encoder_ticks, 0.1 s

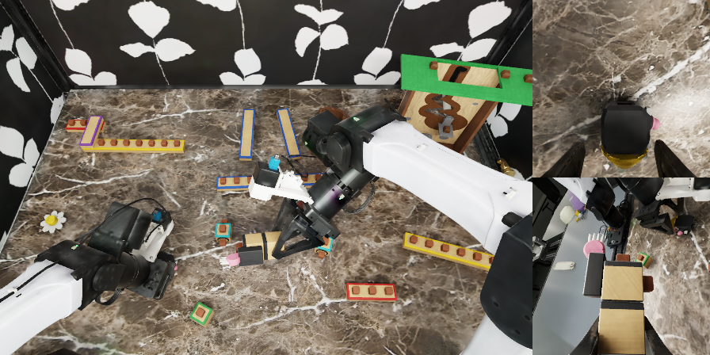R joints 33 107 87 -77 -58 -55, 200 -10 190, -51 68 -52, 79 13 -60, 31. L joints -19 68 29 -34 -1 1, 204 233 32, 27 -8 -96, -35 -94 -2, 64. Camera 1 5 712, 53 1 -85, 0 -100 -1
2418,3262,3033,1168,1392,1426,31,1829,2817,2375,1656,2038,2065,64

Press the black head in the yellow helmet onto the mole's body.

2418,3262,3033,1168,1392,1426,0,1835,2834,2358,1685,2054,2084,65
